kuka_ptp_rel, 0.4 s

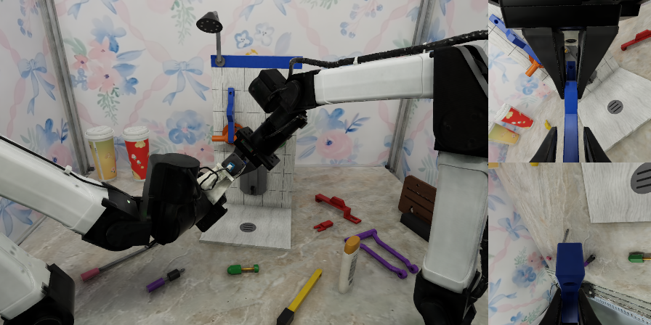R joints 40 96 84 -44 -25 72, 278 26 201, 10 65 -75, -37 -68 -64, 14. L joints -67 65 22 29 -47 31, 236 63 187, 93 -33 -18, -36 -67 -64, 25. Camera -317 18 484, 92 -2 -40, -2 -100 1

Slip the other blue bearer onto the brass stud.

R: GRIP(3.8)
L: PTP_REL {A1 -2.89, A2 -3.00, A3 -0.59, A4 -3.36, A5 -2.71, A6 -1.33}
L: GRIP(24.7)
